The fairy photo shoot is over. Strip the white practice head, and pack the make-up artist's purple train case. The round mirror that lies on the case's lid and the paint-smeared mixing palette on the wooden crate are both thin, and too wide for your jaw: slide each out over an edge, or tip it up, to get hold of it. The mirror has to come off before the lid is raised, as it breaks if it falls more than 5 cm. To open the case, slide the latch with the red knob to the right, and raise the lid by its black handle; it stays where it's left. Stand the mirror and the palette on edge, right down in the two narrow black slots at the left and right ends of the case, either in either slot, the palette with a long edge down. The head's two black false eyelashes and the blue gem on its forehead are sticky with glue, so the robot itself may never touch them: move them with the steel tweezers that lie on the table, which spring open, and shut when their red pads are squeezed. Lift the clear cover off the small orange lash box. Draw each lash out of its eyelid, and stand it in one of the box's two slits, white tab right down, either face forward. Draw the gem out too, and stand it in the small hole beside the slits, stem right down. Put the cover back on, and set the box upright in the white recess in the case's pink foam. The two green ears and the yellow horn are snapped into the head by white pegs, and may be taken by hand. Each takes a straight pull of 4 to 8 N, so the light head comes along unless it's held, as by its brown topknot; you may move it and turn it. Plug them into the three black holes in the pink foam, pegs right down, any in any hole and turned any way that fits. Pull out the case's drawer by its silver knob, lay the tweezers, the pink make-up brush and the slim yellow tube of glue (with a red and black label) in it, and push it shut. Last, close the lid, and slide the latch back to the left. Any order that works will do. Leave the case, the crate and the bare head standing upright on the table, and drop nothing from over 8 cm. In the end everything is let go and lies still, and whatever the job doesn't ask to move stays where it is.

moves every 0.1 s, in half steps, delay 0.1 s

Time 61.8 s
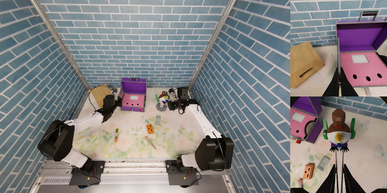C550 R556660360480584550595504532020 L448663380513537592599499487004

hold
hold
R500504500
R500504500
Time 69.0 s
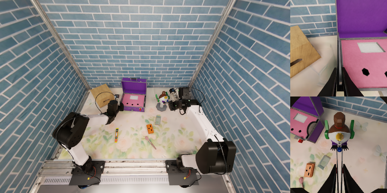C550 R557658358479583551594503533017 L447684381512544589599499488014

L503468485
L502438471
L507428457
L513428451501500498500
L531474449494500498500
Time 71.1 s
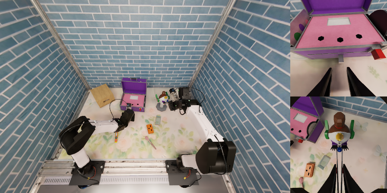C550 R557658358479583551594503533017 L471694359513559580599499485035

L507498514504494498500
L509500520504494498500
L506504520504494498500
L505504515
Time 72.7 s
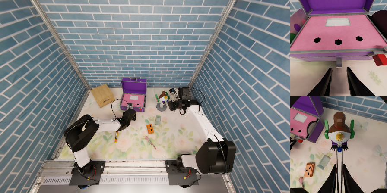C550 R557658358479583551594503533017 L473695362511558581599498487035

L502508508
L502514518
L503518525
L504518527
L508510517
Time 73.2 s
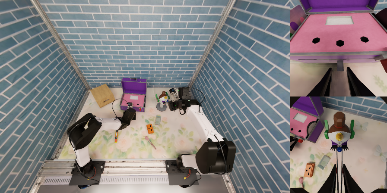C550 R557658358479583551594503533017 L472697365510558581599498489035

L511502509
L512498500500506500500
L510498499500506500500
L508500498500506500500
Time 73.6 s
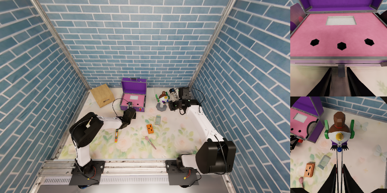C550 R557658358479583551594503533017 L472698367509557581600498490035

L508500498499506502500
L508502495499506502476
L507502497499506502476
L505502496497504501486
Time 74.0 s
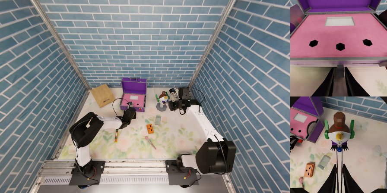C550 R557658358479583551594503533017 L473698367510557581599498489020

hold
hold
hold
L501502498498500499490
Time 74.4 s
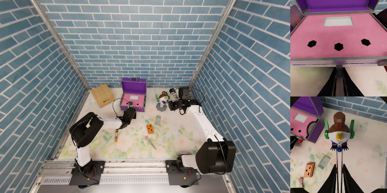C550 R557658358479583551594503533017 L473698367511557581599498488014

hold
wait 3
L497498467
L497494438
L493494441
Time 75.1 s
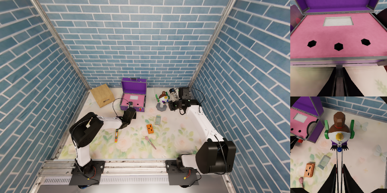C550 R557658358479583551594503533017 L473698366511557581599498488014

L491494425
L490494420
L490494427
L491494430
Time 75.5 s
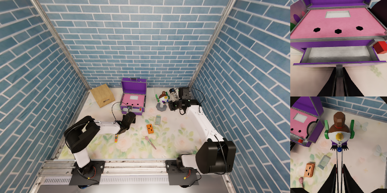C550 R557658358479583551594503533017 L472698355511558581599498488014

L491494440
L491496437
L493496445
L492496454
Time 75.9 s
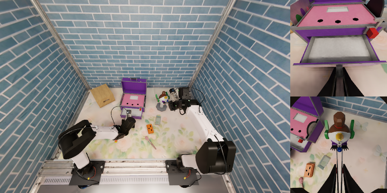C550 R557658358479583551594503533017 L471698347511558581599498488014

L493498460
L492498464
L493500467
L493500470
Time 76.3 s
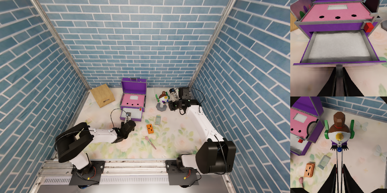C550 R557658358479583551594503533017 L471698342511558581599498488014

L492502471
L492502471
L493502474
L494502480
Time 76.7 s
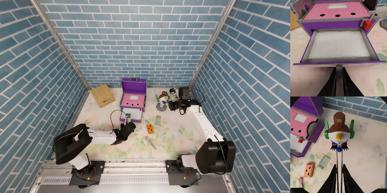C550 R557658358479583551594503533017 L471698339511558581599498488014

L494502484
L494502487
L494502487
L494502487
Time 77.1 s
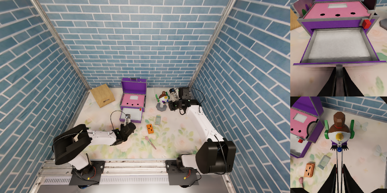C550 R557658358479583551594503533017 L471698338511558581599498488014

L495502490
L496500495500500500518
L496500500498500499519
L497500501498500499515
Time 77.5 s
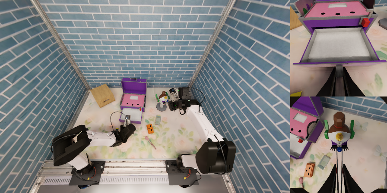C550 R557658358479583551594503533017 L470698336511558581599498488023

L500496504
L501494506
L501494506
L502494504
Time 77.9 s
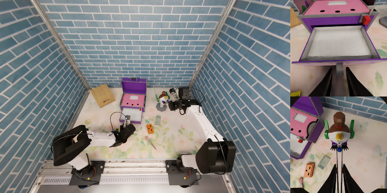C550 R557658358479583551594503533017 L470699336512558580599498487031

L502494504
L501494503
L501496503
L501496503
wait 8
R503486485
R506474473
R498474463494500501500
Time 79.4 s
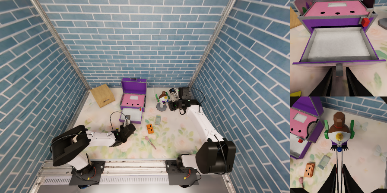C550 R557658358480583551594503533017 L471698336512558580599497488031

R488472456492498502500
R464484446481498504500
R445492438472500506500
R438494438471500508500
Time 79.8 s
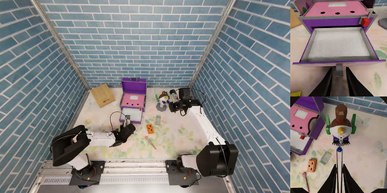C550 R555658353479586546594505533017 L471698336512558581599497488031

R438504434468504505500
R442514431465506503500
R442518431464506501500
R442524431462508497500
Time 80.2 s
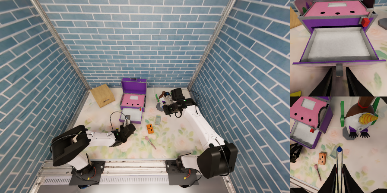C550 R544660345476591533594512533017 L471698336512558581599497488031

R444526433462510492500
R445526434465510492500
R448528433467510488500
R451530432469512485500
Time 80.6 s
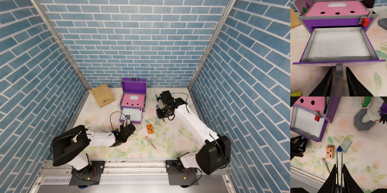C550 R534665336479596517594516531017 L471698336512558581599497488031

R451530435470512483500
R452532438473512480500
R456530443475512479500
R463528447480510480500
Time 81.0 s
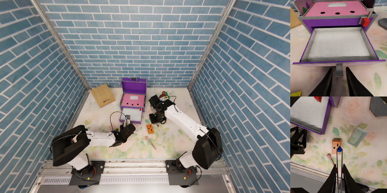C550 R524672327486599503595513527017 L471698336512558581599497488031

R473518457483510482500
R484516466488510485500
R489514474492508487500
R491514477493506488500
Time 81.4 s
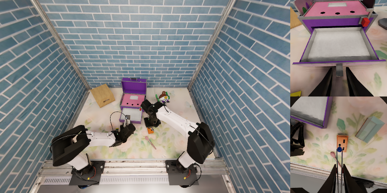C550 R518677321493600496597508524017 L471698336512558581599497488031

R494516480493504488500
R498512484495502490500
R500510488495502492500
R504512491495502492500
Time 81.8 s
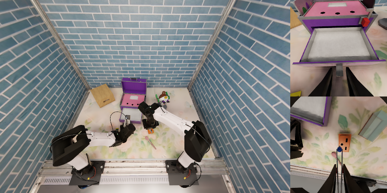C550 R516679320495600494597506522017 L471698336512558581599497488031

R504514491497500493500
R505518489495500492500
R506518487495500492500
R506514487495500492500
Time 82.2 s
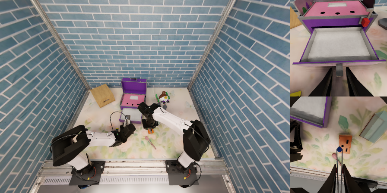C550 R515681320495600494597506522017 L471698336512558581599497488031

R507508485495500492500
R509504487497500493500
R510504485495498492500
R510504485495498492500
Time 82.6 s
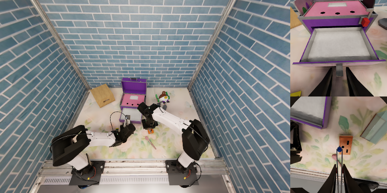C550 R515682321495600495597506521017 L471698336512558581599497488031

R510502485495498492500
R509502487495500492500
R508502488496500495500
R508502491
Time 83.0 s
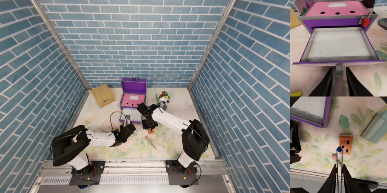C550 R515682320496600494597505522017 L471698336512558581599497488031

R506500494
R505500496
hold
hold
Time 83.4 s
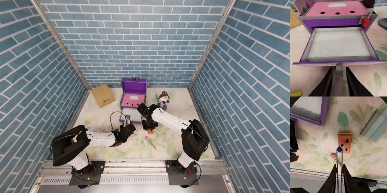C550 R515682319498600493597504522017 L471698336512558581599497488031

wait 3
R509490497
R520482491500502500500
R520484491
R516484494
R510490499
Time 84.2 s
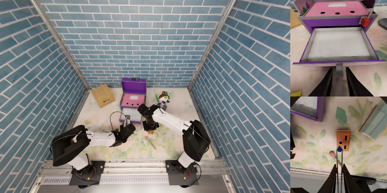C550 R517682317499600492598503522017 L471698336512558581599497488031

R508494503
R505498503
R503502507
R501502506
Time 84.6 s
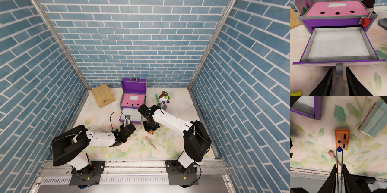C550 R518682316500600491598502521017 L471698336512558581599497488031

R498498511505500503500
R495494511507500504500
R495492511507500504500
R495492511505500503500
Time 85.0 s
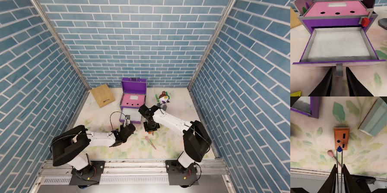C550 R519683316500600491598502521017 L471698336512558581599497488031

R496492509504500505500
R496494509504500505500
R496494509
R497494505
R498494503
hold
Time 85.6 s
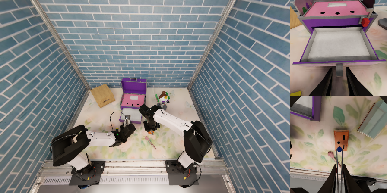C550 R519683317499600492598503521017 L471698336512558581599497488031

hold
hold
hold
R493502503501500503500
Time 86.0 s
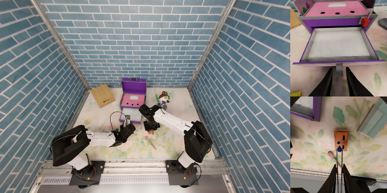C550 R519683317499600492598503521017 L471698336512558581599497488031

R490504505504500505500
R491510506
R493516503
R497522498
R500524496
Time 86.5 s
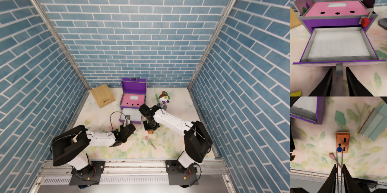C550 R518684319497600495598504521017 L471698336512558581599497488031

R500520496
R499514497
R500512496
R500510496
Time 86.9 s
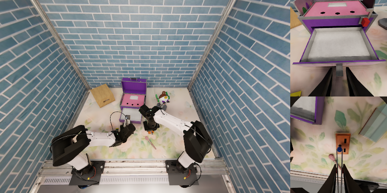C550 R518685319496600495598505521017 L471698336512558581599497488031

R502510494
R502510494
R502510494
R500508496
